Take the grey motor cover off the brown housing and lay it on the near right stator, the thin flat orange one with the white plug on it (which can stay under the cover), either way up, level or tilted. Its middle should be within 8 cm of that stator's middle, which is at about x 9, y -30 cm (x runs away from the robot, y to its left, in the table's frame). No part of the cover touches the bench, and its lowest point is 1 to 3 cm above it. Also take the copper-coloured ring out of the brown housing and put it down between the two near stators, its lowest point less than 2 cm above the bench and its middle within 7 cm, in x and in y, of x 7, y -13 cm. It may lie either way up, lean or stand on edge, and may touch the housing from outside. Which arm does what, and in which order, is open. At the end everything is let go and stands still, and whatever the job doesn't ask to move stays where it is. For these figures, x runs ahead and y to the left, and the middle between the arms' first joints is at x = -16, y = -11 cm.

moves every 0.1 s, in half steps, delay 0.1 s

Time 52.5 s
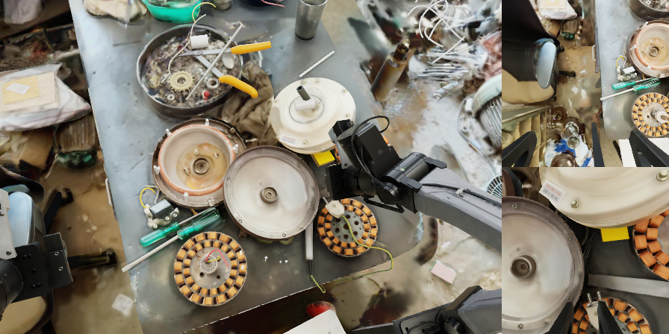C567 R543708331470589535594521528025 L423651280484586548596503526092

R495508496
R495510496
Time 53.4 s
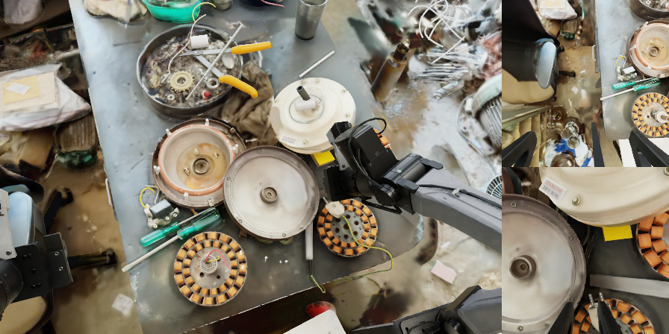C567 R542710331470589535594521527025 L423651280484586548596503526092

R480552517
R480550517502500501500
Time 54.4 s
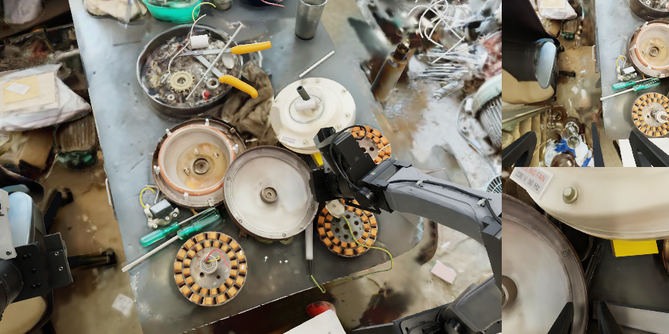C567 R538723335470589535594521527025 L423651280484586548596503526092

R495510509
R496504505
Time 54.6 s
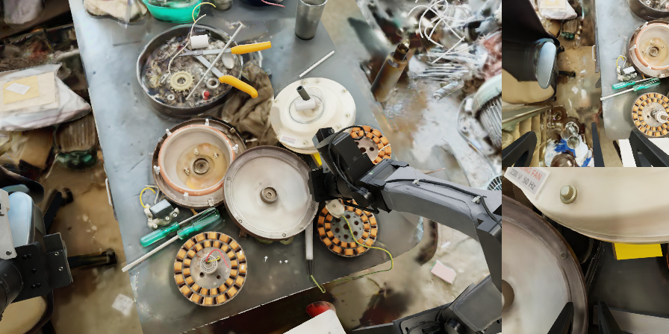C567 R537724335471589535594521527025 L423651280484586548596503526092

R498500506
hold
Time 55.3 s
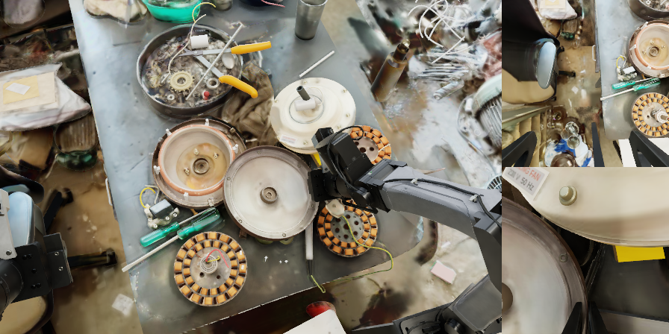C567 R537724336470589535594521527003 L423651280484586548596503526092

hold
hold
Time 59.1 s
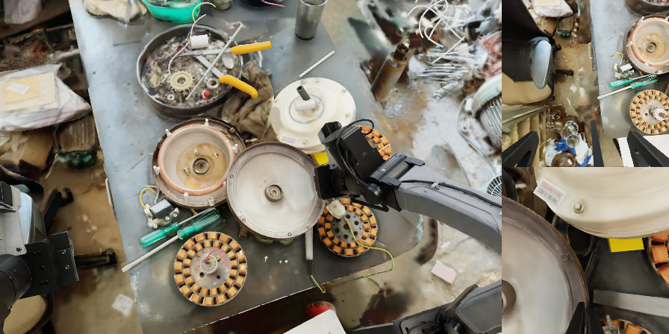C567 R543717332472590534594520527003 L426656283488588546598503520084

R600480477 L517540583501508503500
R568482478 L507522563505504504500
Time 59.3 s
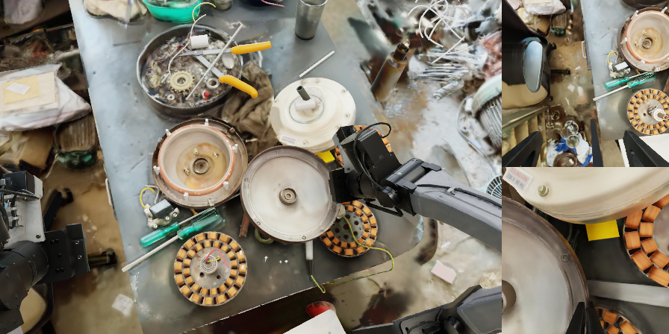C567 R549716332472589536595519526003 L428659287490589545599502517080

R569494469499494497497 L509522564505504504492
R575504463495494496497 L513526565504504506492
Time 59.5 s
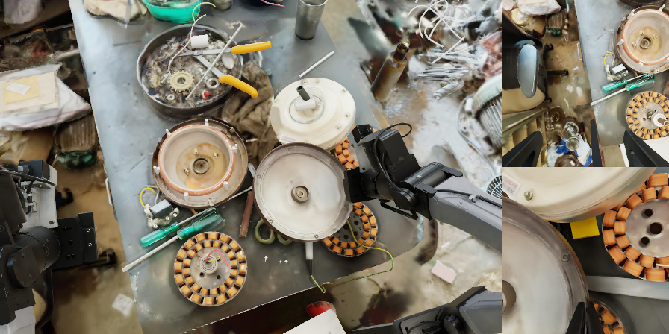C567 R554714332472588538595519525003 L430662292491589544599503514079

R594506455494496494497 L519538578503508505495
R575502463496496494497 L512530561501504503500
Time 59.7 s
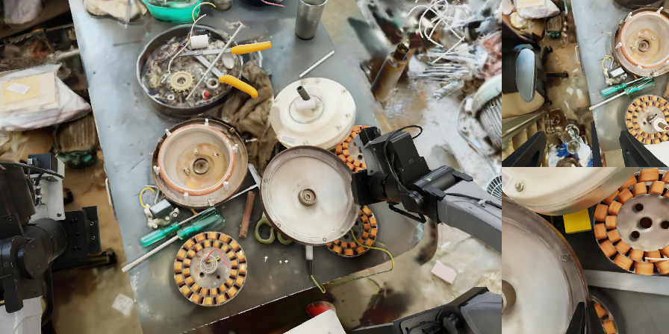C567 R559714331472588538595519526003 L432664296492589544599503511073

R569502461495494496497 L510530562503504503492
R573506456492492498497 L513528565505506504492
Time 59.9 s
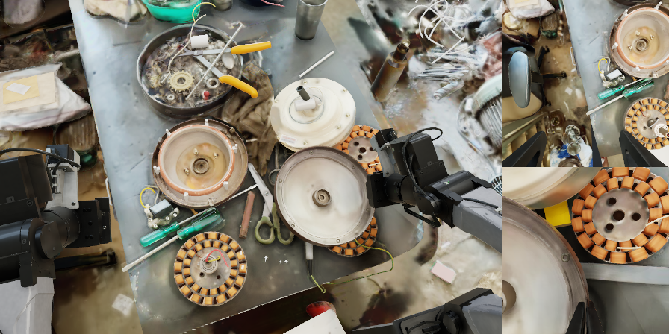C567 R565713330474588540595517525003 L433668300493590543600503509071

R590510449490494497497 L524536577503510503495
R570510453490494497497 L516530562501506503500
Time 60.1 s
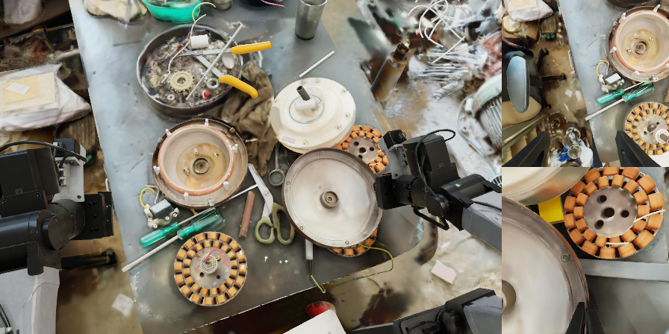C567 R573713329474588540595517525003 L435671305495590543600504505065

R560510450490492497497 L515532564501506503492
R559514446488490498497 L516526568505506504492
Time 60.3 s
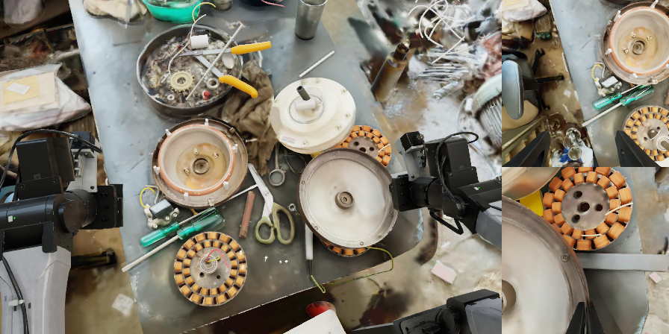C567 R578713328475588541596515525003 L437676309496591541600503503062

R573516442488492498497 L522530581505510504495
R564526445488494498497 L526534588505512504491
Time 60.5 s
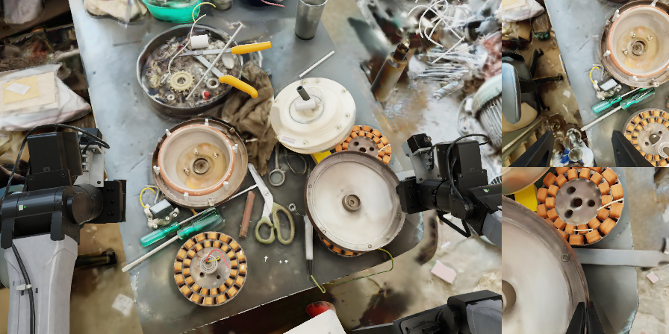C567 R582713327476588541596515525003 L438679312497592540600503501058

R540538446487490500497 L527530593505512504492
R523546447484488503497 L526524595507514504500
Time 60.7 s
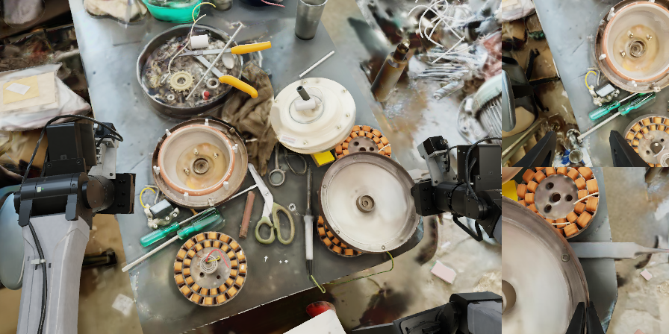C567 R589714326478588542596513523003 L441684317498593537600503497052

R511546453486490506497 L526522595509514505492
R505542464490492505497 L525528592507516504492
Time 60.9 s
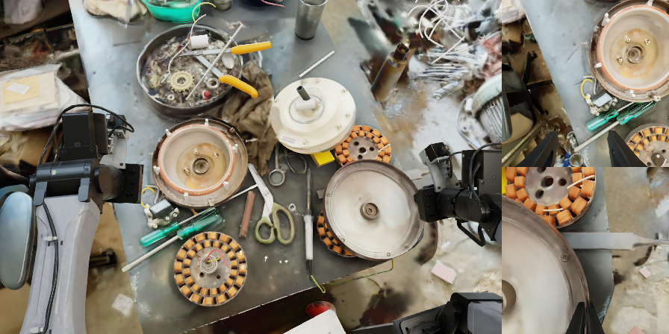C567 R592717323478589539596513525003 L443688324499593537600503493047

R499542470492492506497 L526530588505516504495
R496534473491494508497 L525534586505516504491
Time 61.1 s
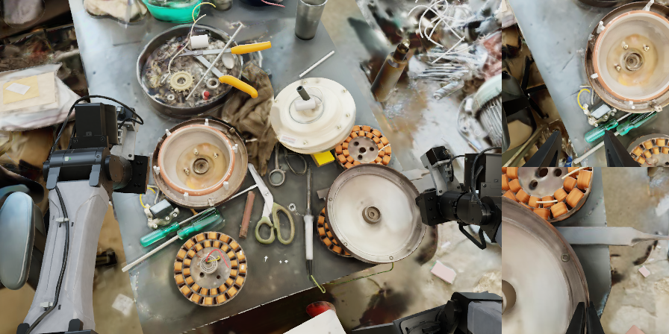C567 R592719322477589539596512527003 L445692330500593536599504490043

R497526476491496508497 L524532577506516502492
R495516477491498508497 L520528567506514502500
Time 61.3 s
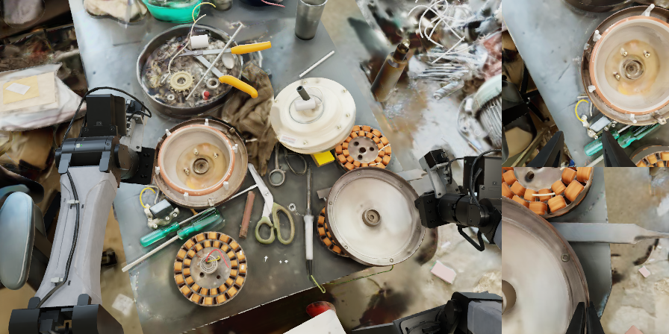C567 R592720322477589539595512527003 L447697335501594535599504487035

R493516475489498507497 L517520560506512502500
R494518473487498506497 L517510552506510502500
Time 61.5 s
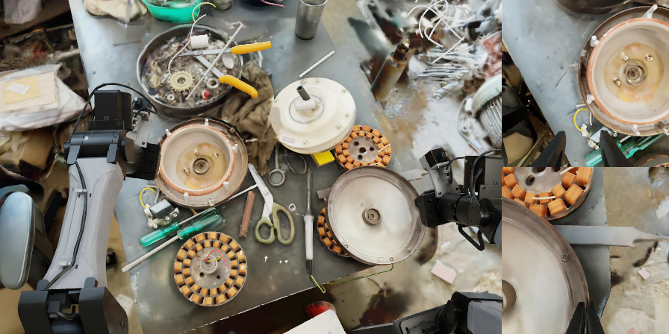C567 R592720323477589540595512528003 L447700338501594534599504485035

R495518471487498506497 L517508545506510502495
R494518473487500506497 L515506538506510500495
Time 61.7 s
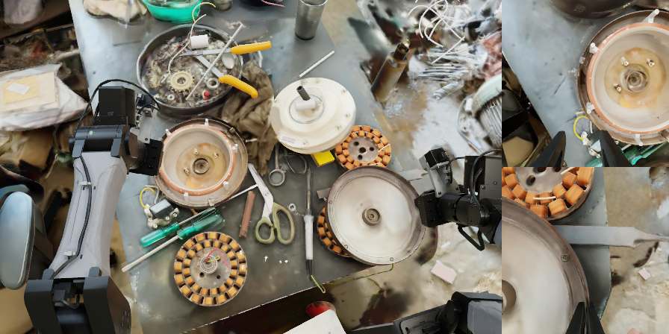C567 R592721323476589539595513528003 L448701341501594535598505483033

R495514475490500505497 L512508533504508499500
R495508482491500503497 L513508531504508499500
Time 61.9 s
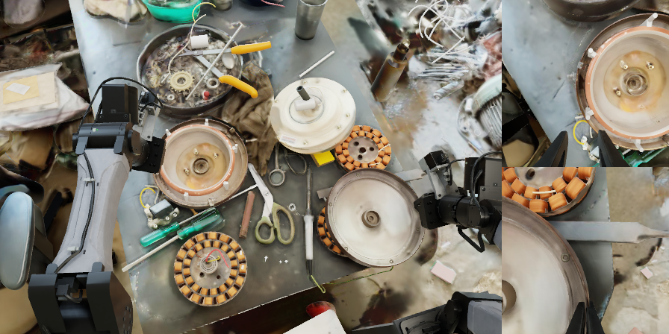C567 R592722321475589538595515528003 L448702342502594534598505482031

R499506485493500502497 L512506533504508499500
R499504489 L515506532504508499500
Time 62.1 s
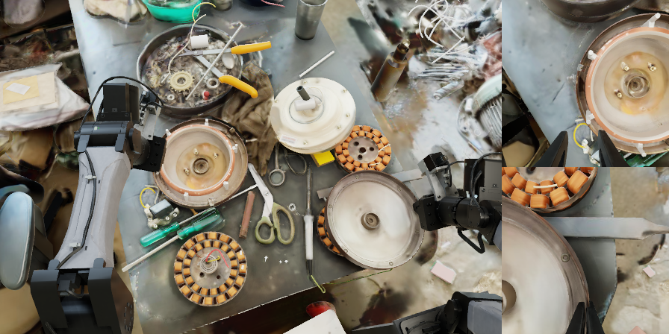C567 R592722321474589537595516528003 L448703343502594534598505481031

R500502494 L515506532504508499500
L515504526504506499500
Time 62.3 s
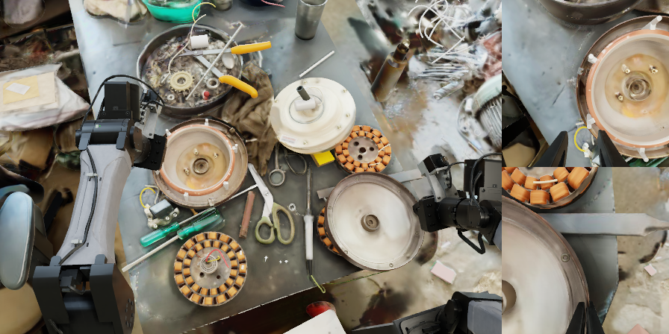C567 R592722320474590536595517527003 L449704345502594534598505480031

L514502521504506499500
L513498519504506499500
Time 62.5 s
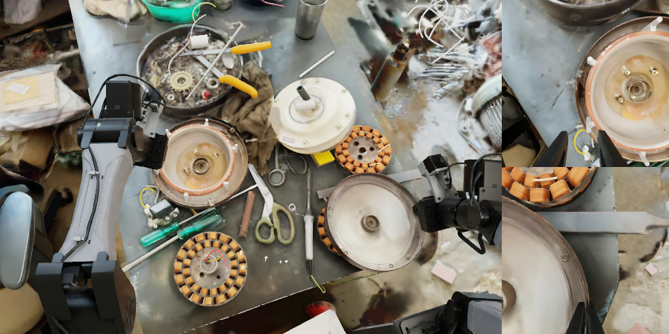C567 R592722319474590535595517527003 L449704345502594534598505480031

L511498518504504499500
L511498518505504497500
L511498518505504497500
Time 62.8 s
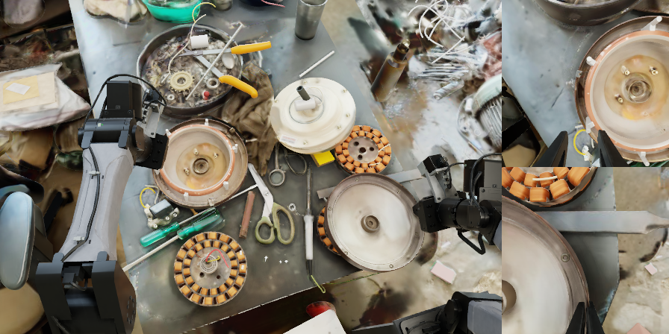C567 R592722319474590535595517527003 L449704345502594534598506479031

L510498516
L509498511
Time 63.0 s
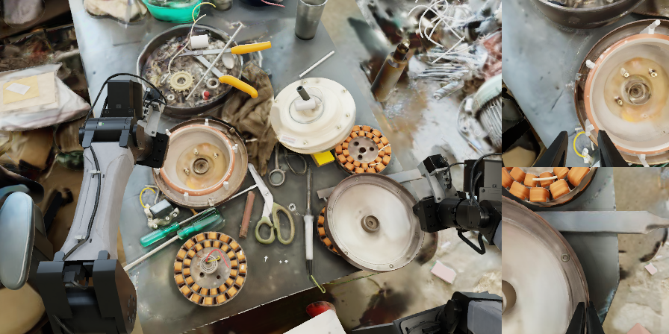C567 R592722319474590535595517527003 L449704346502594535598506479031

L506496506
L503498503
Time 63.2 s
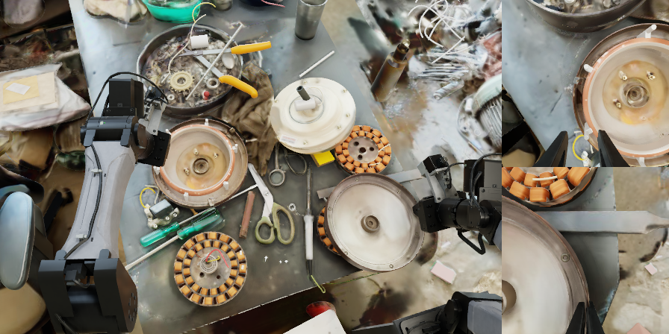C567 R592722319474590535595517527003 L450704347503593536597505478031

hold
hold
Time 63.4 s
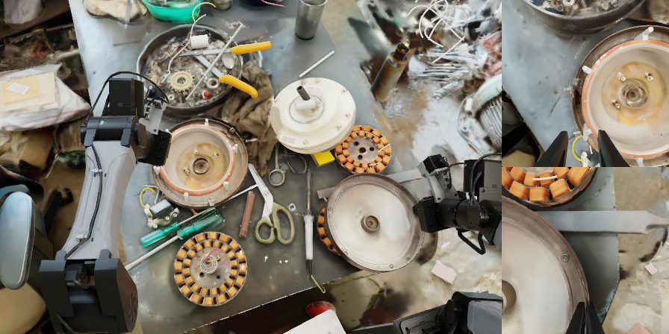C567 R592722319474590535595517527003 L450704347503593536597505478031

hold
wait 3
R501498503500500500527 L501520509
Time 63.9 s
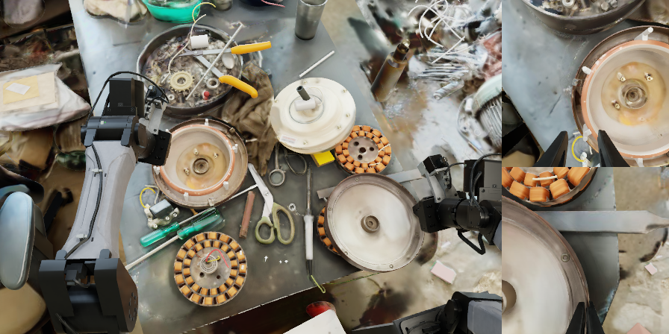C567 R592722319474590535595517527003 L450704347504593536597505478031

R499500502500500500527 L505540518497500501500
R504500501501500498519 L506562527
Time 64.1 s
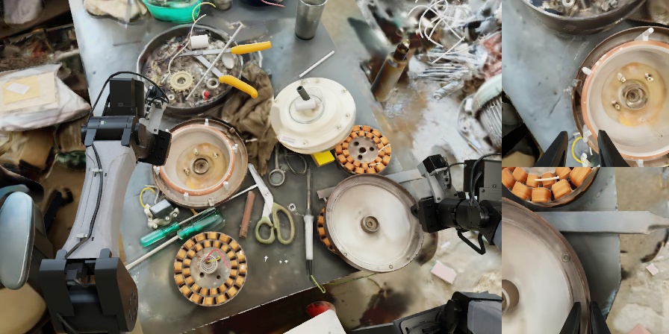C567 R591722319472589535594519528028 L451706348504593536597505478031

R508502502 L509572532
R514484494500502494500 L505566529
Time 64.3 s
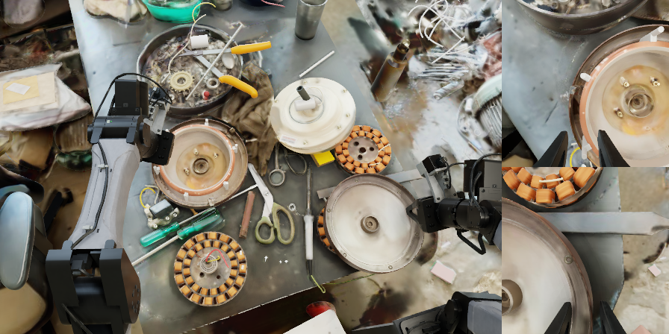C567 R590722319472589535594519528029 L452713350504594534597504477031

R519466487500502494500 L502552528
R524440485500502494507 L497524522
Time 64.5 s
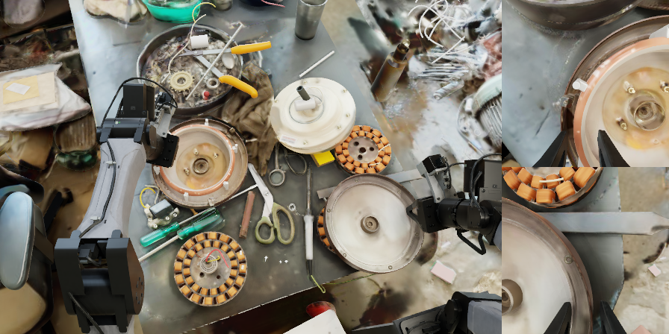C567 R591722319472589535594519528029 L452717352504594533597504476031

R525422487500500494507 L497506516
R523418488497498495519 L497496510
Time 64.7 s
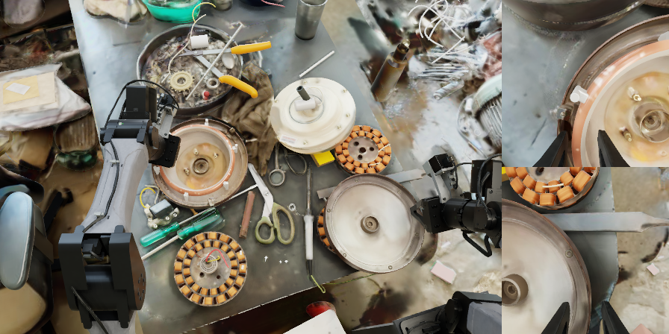C567 R593715319473588538595518526036 L452720353504594534597504476031

R516428484493496496516 L496494505
R511444480490496497508 L497496503
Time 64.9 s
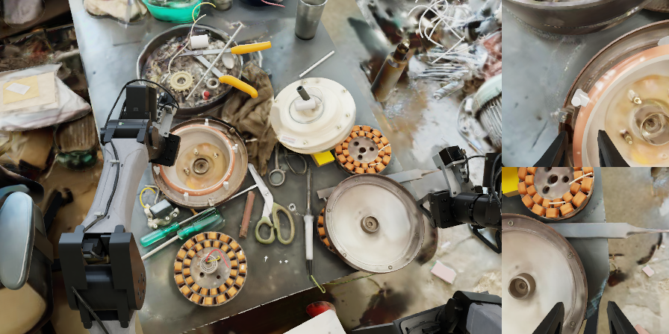C567 R594708320474588539595517526051 L452720354504594535597504476031

R509454480490494497500 L497498501
R508462482492496498500
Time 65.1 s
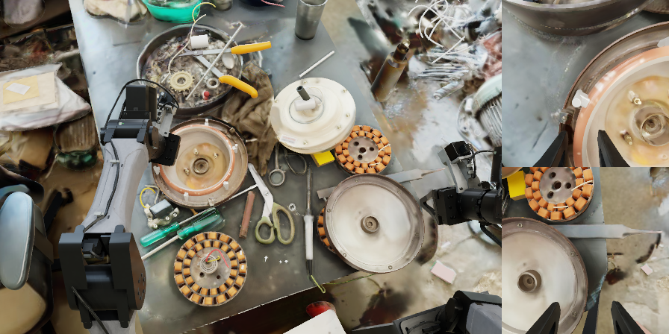C567 R595705319474589538595517526051 L452720354504594535597504476031

R507466485494496498508
R506470489497496497508
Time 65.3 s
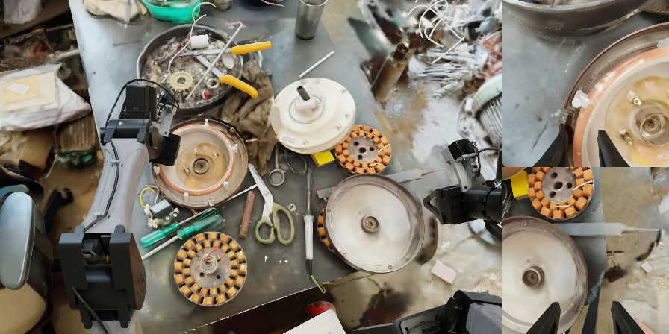C567 R595703318474589537595517526053 L452720354504594535597504476031

R505472491499496497505
R506472494
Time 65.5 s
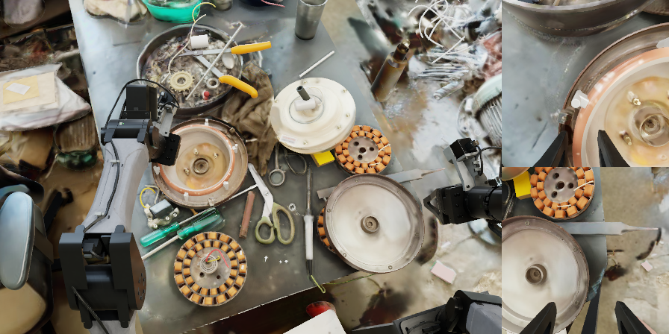C567 R595701318474590536595518526059 L452720354504594535597504477031

R506470494
R508470496
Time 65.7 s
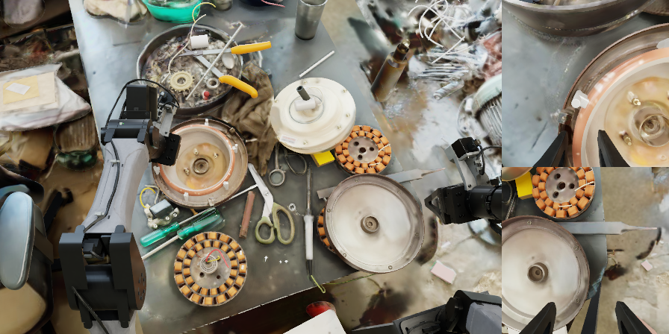C567 R595700318473590536595518526059 L452720354504594535597504477031

R506472496
R506480496
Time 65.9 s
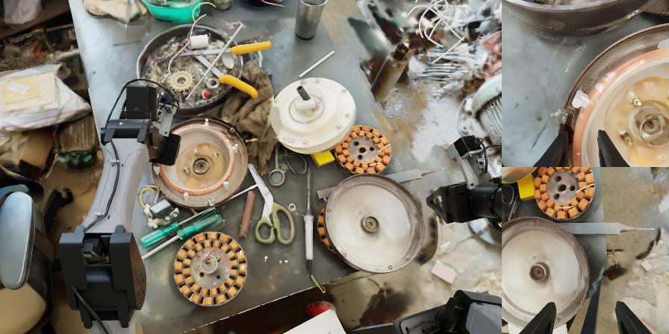C567 R596698318473589536595518526059 L452720354504594535597504477031

R504486495
R504488495
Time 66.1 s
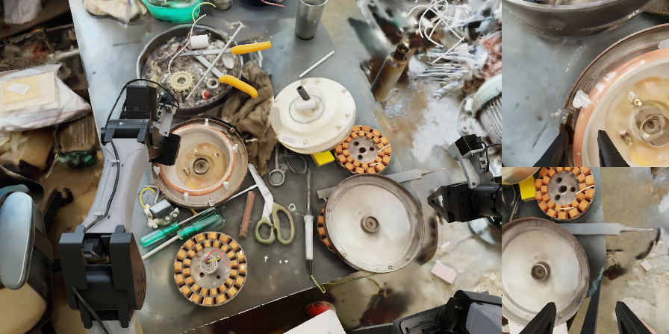C567 R596698318473590536595518526059 L452720354504594535597505477031

R505488497
R504488499
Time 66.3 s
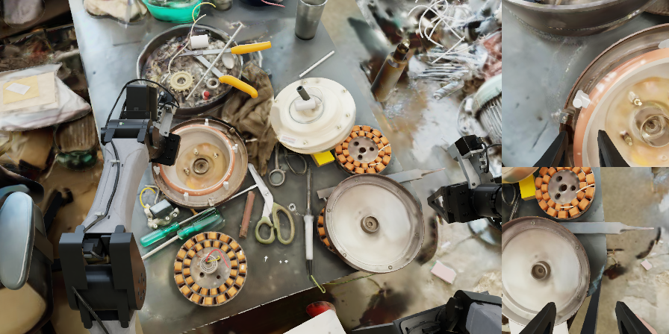C567 R596698317473590535595518526059 L452720354504594535597505477031

R504488499
R504490499
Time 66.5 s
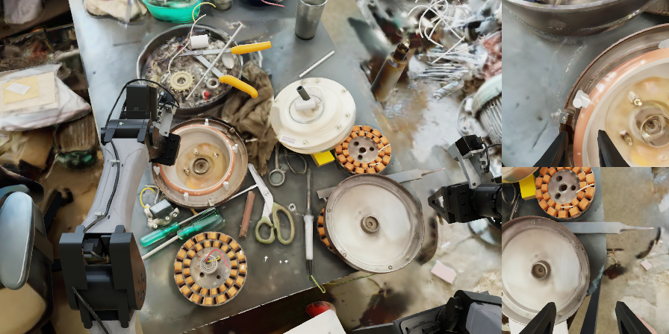C567 R596697317473590535595518526059 L452720354504594535597505477031

R503494499
hold
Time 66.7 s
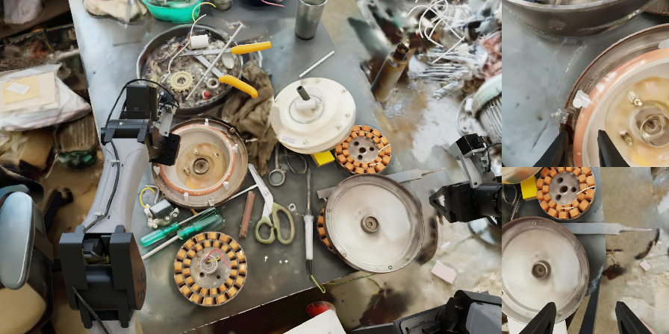C567 R596696317474590536595517527059 L452720354504594535597505477031

hold
hold
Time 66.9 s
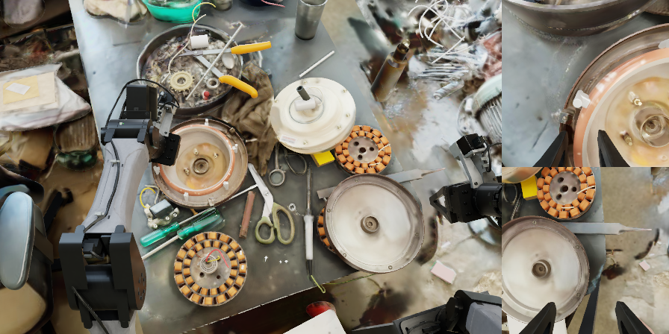C567 R596696317474590535595517527059 L452720354504594535597505477031

hold
L500498500498500499469
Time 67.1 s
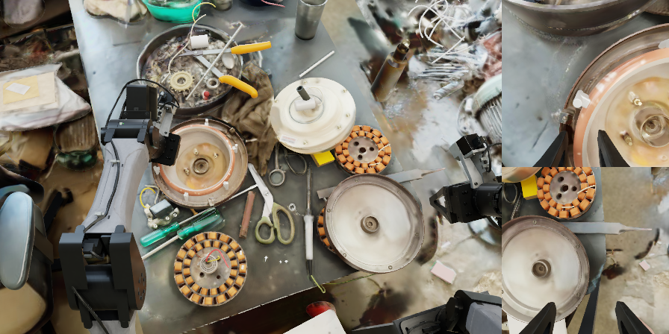C567 R596696317474590535595517527059 L452720354504594535597505477031

L500498500498500499469
L501500498498500499488
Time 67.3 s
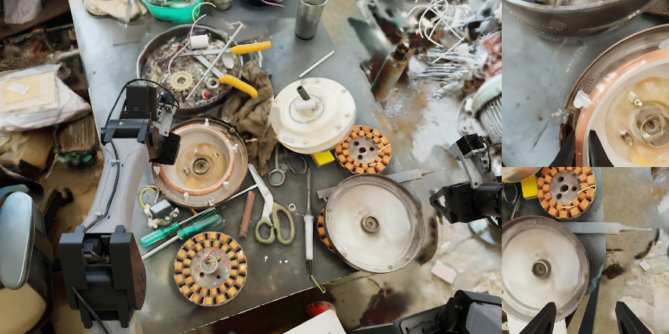C567 R596696317474590535595517527059 L452720354503594535597505477013

L501500498498500499488
L501500498498500499488
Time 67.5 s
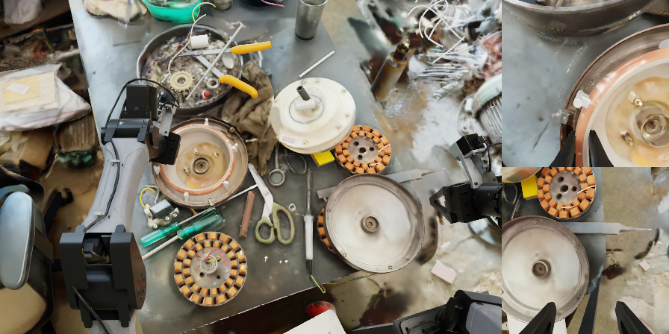C567 R596696317474590535595517527059 L452720354503594535597505477013

L501486498
L501474498
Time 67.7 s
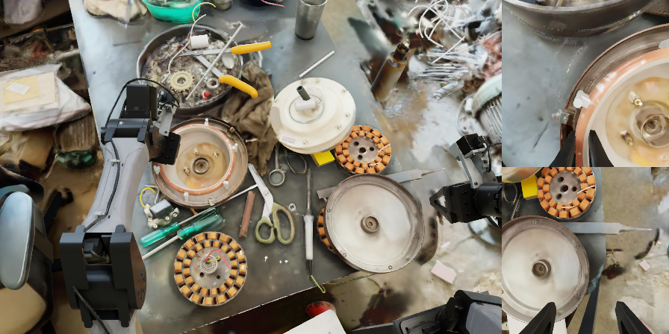C567 R596696317474590535595517527059 L452719354503594535597505477013

L501450498
L501428498
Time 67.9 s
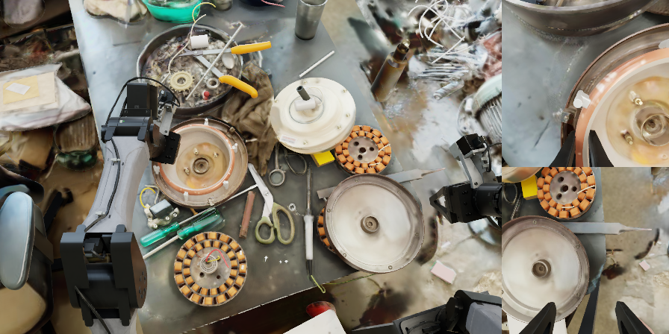C567 R596696317474590535595517527059 L452719354502594533597506478013

L506408502
L508396502506502496490
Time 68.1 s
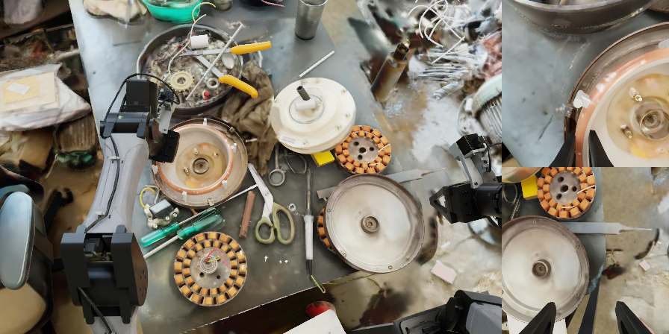C567 R596696317474590535595517527059 L451715354501595532597507478013

L508418501506502496490
L510450495502502494490
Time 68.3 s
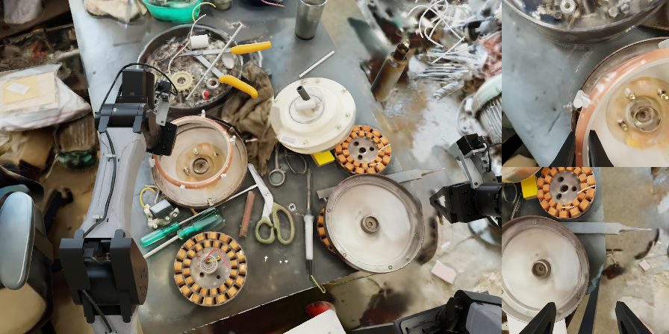C567 R596696317474590535595517527059 L451709355500594534597508478013

L509478490500502494490
L509484492500502494490
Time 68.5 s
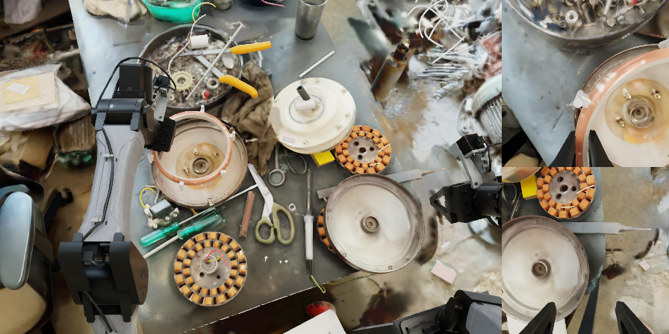C567 R596696317474590535595517527059 L451707354500595533597507478013

L510480501504502493490
L510478503506502494490
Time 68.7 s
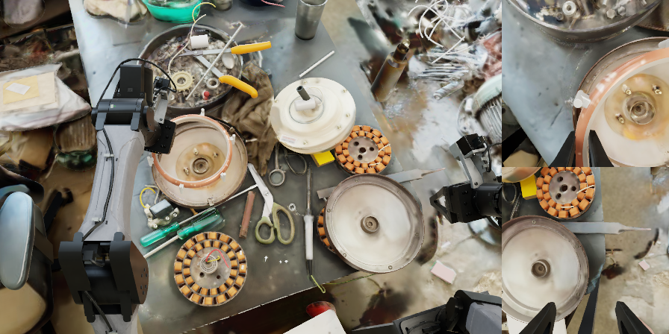C567 R596696317474590535595517527059 L451707354500595532597507478013

L510478503506502494490
L510478503506502494490
L533480488506508494490
